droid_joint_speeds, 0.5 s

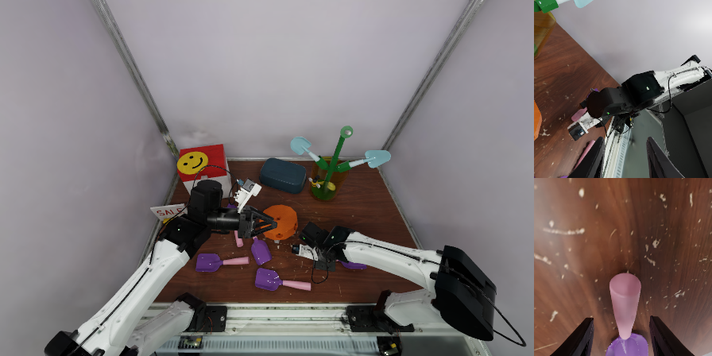R joints 50 85 49 -51 14 -30, 190 -146 45, 21 -14 -97, 96 -17 23, 49. L joints -23 61 56 -23 61 -22, 197 57 313, 3 -98 -22, -67 -18 72, 42. Camera -49 63 800, 64 1 -77, 0 -100 -1

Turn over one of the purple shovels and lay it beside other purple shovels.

[-0.02, 0.05, -0.07, 0.13, 0.00, -0.03, 0.47, 0.00, 0.00, 0.00, 0.00, 0.00, 0.00, 0.56]
